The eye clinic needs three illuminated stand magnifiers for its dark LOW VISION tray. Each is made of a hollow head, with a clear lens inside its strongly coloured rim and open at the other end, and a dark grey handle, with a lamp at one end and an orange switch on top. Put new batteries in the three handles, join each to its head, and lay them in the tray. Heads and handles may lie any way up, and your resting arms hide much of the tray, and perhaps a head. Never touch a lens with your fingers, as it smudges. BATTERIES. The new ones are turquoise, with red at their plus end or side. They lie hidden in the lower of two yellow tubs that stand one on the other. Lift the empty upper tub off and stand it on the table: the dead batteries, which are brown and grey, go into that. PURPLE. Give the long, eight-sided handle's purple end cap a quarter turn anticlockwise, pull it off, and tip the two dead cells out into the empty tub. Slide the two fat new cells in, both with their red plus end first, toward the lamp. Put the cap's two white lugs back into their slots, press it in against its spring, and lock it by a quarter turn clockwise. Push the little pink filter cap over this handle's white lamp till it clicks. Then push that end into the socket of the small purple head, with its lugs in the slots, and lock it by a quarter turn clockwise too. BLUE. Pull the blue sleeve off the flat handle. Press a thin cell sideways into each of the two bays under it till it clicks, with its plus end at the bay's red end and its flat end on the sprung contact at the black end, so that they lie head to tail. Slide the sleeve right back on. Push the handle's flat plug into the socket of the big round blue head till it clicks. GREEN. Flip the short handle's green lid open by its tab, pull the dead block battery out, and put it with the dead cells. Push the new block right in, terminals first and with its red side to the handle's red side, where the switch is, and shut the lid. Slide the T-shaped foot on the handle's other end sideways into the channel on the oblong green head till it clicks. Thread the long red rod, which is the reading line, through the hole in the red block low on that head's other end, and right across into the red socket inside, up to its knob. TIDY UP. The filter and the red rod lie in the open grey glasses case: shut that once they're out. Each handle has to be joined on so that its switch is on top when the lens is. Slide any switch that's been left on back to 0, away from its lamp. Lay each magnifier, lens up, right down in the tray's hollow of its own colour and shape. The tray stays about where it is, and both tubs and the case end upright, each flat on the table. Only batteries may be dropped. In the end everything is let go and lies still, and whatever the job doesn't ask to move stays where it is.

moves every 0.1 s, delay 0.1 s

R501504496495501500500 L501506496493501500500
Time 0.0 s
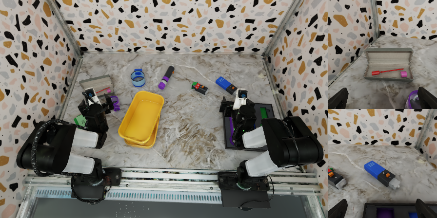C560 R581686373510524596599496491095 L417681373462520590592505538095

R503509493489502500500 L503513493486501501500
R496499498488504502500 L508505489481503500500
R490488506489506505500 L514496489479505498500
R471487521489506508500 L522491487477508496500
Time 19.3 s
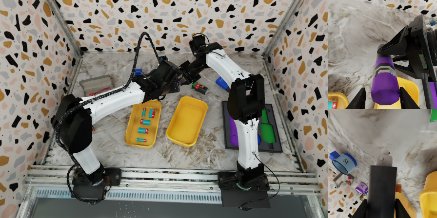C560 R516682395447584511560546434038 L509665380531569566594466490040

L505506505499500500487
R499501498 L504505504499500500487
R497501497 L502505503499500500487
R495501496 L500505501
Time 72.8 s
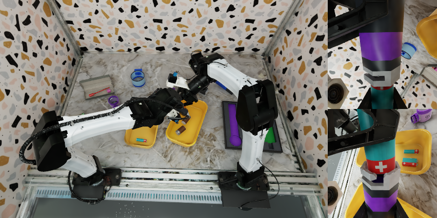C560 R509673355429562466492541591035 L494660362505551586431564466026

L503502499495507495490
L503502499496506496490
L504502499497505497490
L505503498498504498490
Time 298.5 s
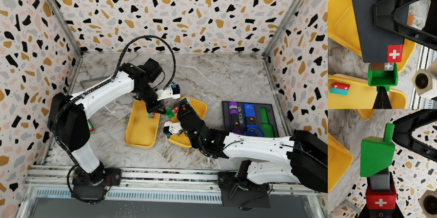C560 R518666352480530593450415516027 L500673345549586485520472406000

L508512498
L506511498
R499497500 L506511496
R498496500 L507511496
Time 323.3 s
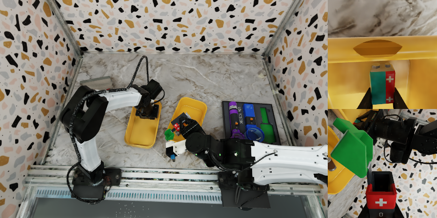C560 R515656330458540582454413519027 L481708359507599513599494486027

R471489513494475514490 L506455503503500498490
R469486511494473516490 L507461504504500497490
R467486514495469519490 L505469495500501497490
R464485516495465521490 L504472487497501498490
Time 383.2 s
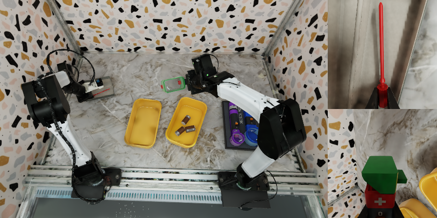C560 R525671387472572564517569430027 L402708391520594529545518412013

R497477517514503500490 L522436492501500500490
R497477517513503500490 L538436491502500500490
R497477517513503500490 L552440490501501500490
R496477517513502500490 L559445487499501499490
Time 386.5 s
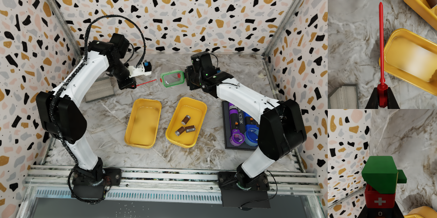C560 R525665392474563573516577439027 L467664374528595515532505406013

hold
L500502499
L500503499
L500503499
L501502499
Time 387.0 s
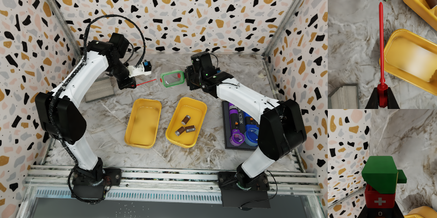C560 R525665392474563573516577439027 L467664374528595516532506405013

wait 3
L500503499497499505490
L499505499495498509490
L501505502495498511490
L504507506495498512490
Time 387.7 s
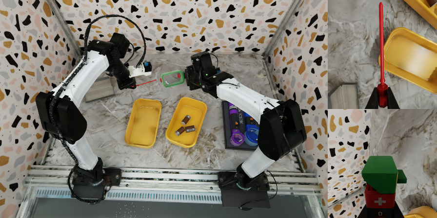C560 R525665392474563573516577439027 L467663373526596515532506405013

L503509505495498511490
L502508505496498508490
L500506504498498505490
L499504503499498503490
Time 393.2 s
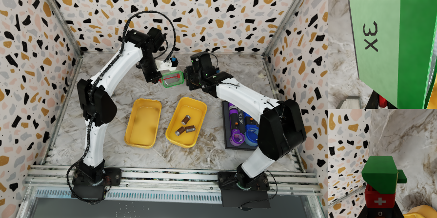C560 R524666392473563573516577439027 L490666382517598511532505405013

R498499499500499502490 L508499503501500498490
R496499498500498502490 L509498503502501497490
R494499498500497502490 L511497505503501496490
R493498498500497503490 L514497507503501496490
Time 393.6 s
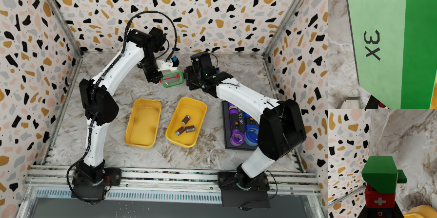C560 R524666392473563572516577439027 L491666382516598511532505405013

R492498497500496503490 L516497508504502495490
R492498497500496503490 L515497507504502495490
R489498496500496504490 L515498507503502495490
R487497495500495504490 L517498508504502494490
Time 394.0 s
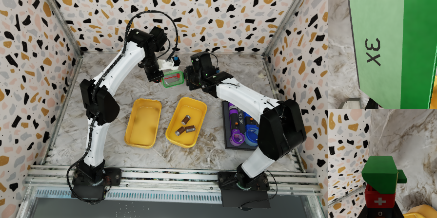C560 R524665392472563572516577439027 L492666383517598512532506405013

R484497494500494505490 L520497510505502493490
R482496493499493505490 L522497511506502491490
R480496492499492506490 L525496512506503491490
R477495491499491507490 L528495514507503490490
R477495491499491507490 L528495514507503489490
R500500500500500500490 L500500500500500500490
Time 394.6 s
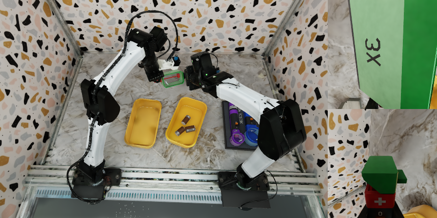C560 R524665392472563572516577439027 L492666383517598512532506405013

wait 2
R498500499
R498500499
R498500499 L501500501500500499515
L501500501500500499515
L501500499500500500513
L501500498
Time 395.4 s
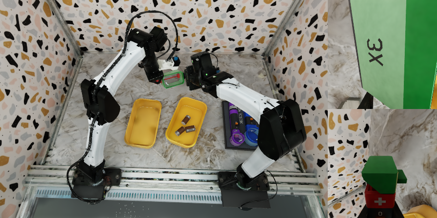C560 R524666392472563572516577439027 L492666383517598511532506405026

L498496496498500500500
L495492494497500501500
L496485497499500500500
L497482501501500499500
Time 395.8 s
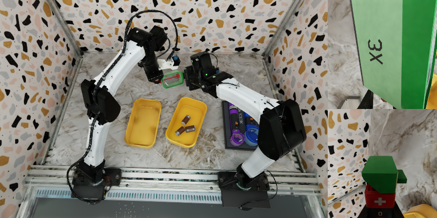C560 R523666392472563572517577439027 L492664382516598511532506405026

L496484500
L494487498
R502501500500499499490 L490493500499500501500
R503503498499497498490 L485496504500499501500
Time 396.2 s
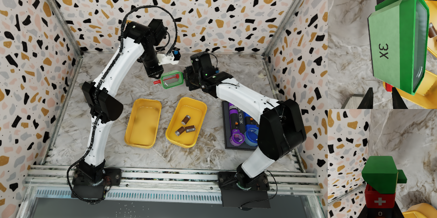C560 R523666391471563572517577439027 L493658383519597515532508406026

R513507490497489494490 L476501510502498501500
R524512483495482491490 L467505515503496501500
R546516472492475486490 L458507517504495502500
R564518463490471484490 L456497518508495501500
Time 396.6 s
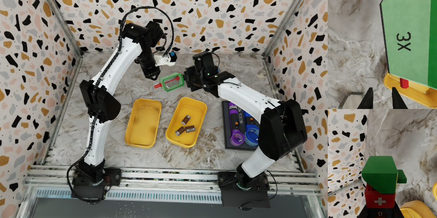C560 R525667390466566567526575439027 L487663385515598512535506406026

R572516457489468483490 L456491518510496500500
R571516453489466483490 L457491517510496501500
R568519450487464483490 L456494517509496501500
R567520448486464483490 L456497517508495502500
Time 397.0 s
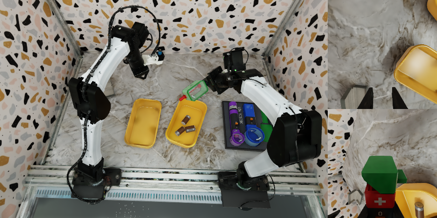C560 R549670383464576554551564443027 L475666390513598515541509409026

R566516450486464484490 L455499517508495502500
R565511454487464485490 L455498517509496502500
R565513455486464486490 L449498519510495503493
R565518453483465487490 L444498522511495503493
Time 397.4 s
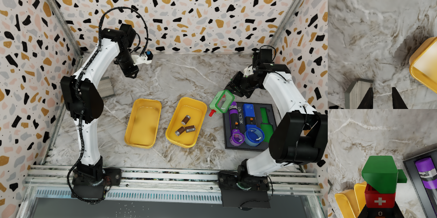C560 R574672374468587538576548455027 L462670395510598518546512412025

R564520451481466487490 L436500525512493504489
R565518451481467487490 L429503526511492505493
R565517454481470488490 L426504526511492505491
R567517457482473489490 L425505527511492506495
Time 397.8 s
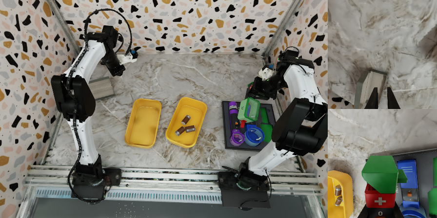C560 R597676367476594523592530475027 L443675403505597525554518418012

R562519463483478492490 L426511526509491506495
R557522466484483494490 L426517525507491506500
R538527472486489498490 L432522522505492505495
R523531477489494500490 L437522520504492504500
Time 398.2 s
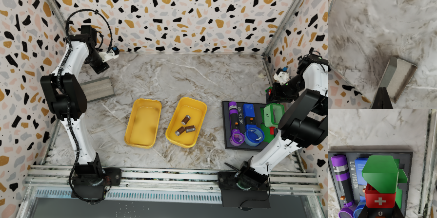C560 R620681363486598514598515489027 L421679411499595532563526427001

R504535480490497503490 L454511516504495504500
R492540481491499505490 L469502514504497503500
R485543477488499507490 L483496510504499503500
R483542475487500507490 L490495506503500502500
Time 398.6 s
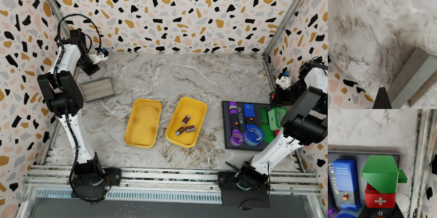C560 R626689363490599513599511492027 L408684415495594532568527431000

R483533475487500507490 L492497503
R483525473487500508490 L493497503
R485517473487500507490 L493497503
R486513473488501507490 L493497503
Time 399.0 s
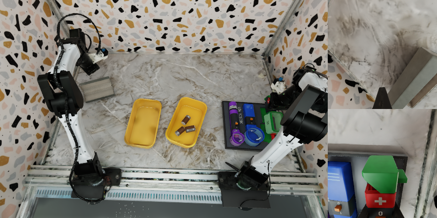C560 R624696363489599512599512493027 L407684415494594533567528432000

R486512472487501508490 L495498503
R485512472487501508490 L495499502
R485511472487501508490 L496500501
R485511472487501508490 L496500500
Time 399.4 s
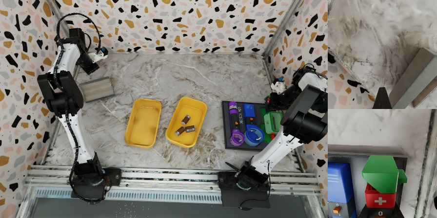C560 R624696363489599512599512493027 L407683416494594534566529431000

R486510473488501507490 L497500500
R488507476489501506490
R491502482492500505490
R494499488495500503490
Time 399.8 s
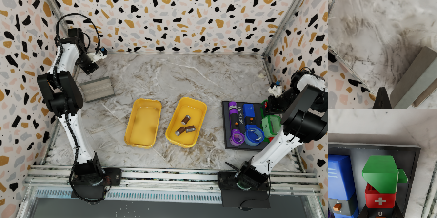C560 R622699358484599505598516492027 L406683416493594535567530432000

R496499492496500502490
R498499496
R499499498
hold
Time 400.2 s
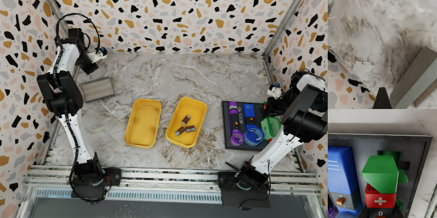C560 R620699356482598501598518491027 L406683416493594535567530432000

hold
R502499502
R501499502
R501499502
R501499502
R501499502
R501499502
R501499502
R501499502
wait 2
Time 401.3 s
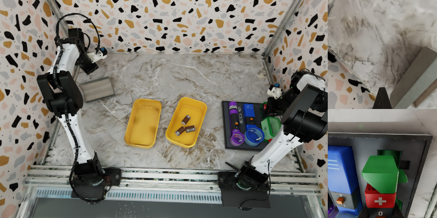C560 R620699356482598501598518491027 L406683416493594535567530432000

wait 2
R503501501501501498490 L499504502502497500500
R505502502502501496490 L497507505504495501500
R506504502502501494490 L498518500504492501500
R506505501502501493490 L500526494503490500500
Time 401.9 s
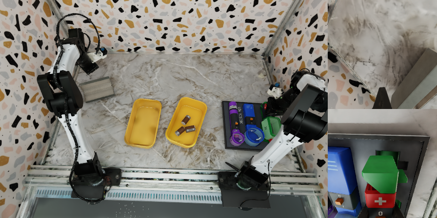C560 R621699356483599501598517491027 L406685417493593536568531433000

R503506498502501493490 L503523484502491500500
R501505497501501494490 L504509480504492500500
R499501498502500495490 L507490477506494501500
R499497500502500496490 L512490469503497500500
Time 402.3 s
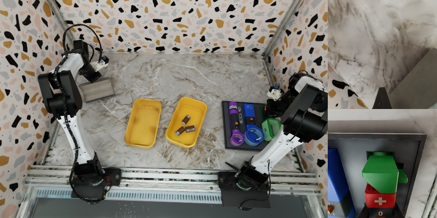C560 R622702355488599500599512490027 L405696412491594534573530438000

R499495500503500497490 L514493468
R498494499503500498490 L514495470503499501500
R498494499503500498490 L513499474504499501500
R498494499502500498490 L513502476504499501500
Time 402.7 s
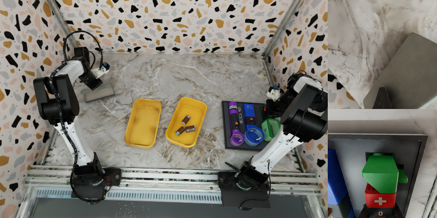C560 R622703355489599500599511490027 L408697401491594533573529438000

R498493500503500498490 L511506481503499501500
R498493500503500498490 L509508484
R499494500502500498490 L507507489502499500500
R500496501 L506507490
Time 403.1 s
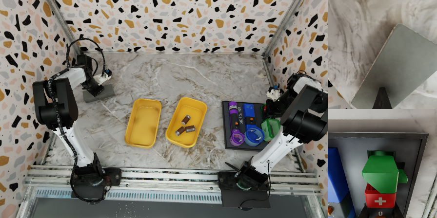C560 R622702355490599501599510491027 L410701395490594534573530439000

L506509489
L506511487
L506511487497499499500
L506511487496500499500
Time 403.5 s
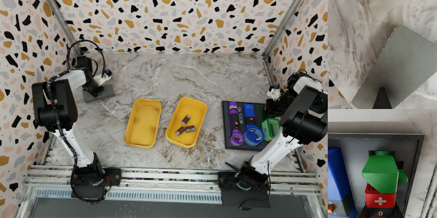C560 R622701355491600502599509491027 L410701395489592537573533440000

L506511487495500499500
L506511487495500499500
L506511487495500499500
L506511487495500499500
L506511487495500499500
L506511487495500499500
L506511487495500499500
L506511487495500499500
R500502500 L507507483493500499500
R500502500 L508502479492500498500
R501503501501500500490 L508490478492500498500
R501505501 L508477478492500498500
R502506501500501498490 L507470484495500499500
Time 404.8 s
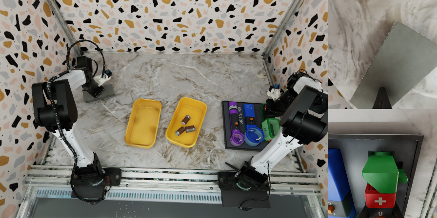C560 R622701356491600502599509491027 L411701394489593534573530439000

R502507500500501497490 L505464493
R502508500500501495490 L504469498503500500500
R502509501500501494490 L504478499
R501507501500500494490 L505486496
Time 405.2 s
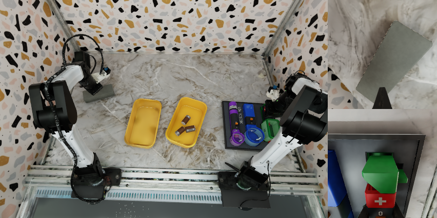C560 R622703355494600501599506490027 L411694393490594532573529439000

R501505502501500494490 L505489496
R501503501501500496490 L504488498
R500501500 L504488498
L504488498
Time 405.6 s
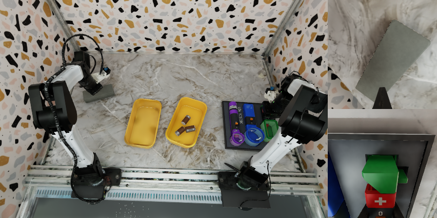C560 R621705355498600500600502491027 L411694392490594531573528438000

L504488499
L503491499
L502497499
hold
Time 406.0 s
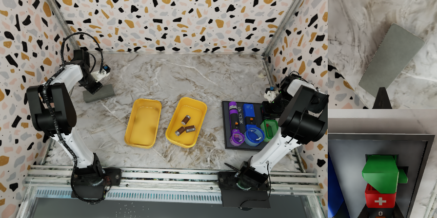C560 R621705355499600501600502491027 L412691392490594534573530439000

L500503499
L500503499
L500503499
L500503499
L500503499
L500503499
L500503499
L500503499
L500503499
L500502499
L500502499
L500502499
L500502499
hold
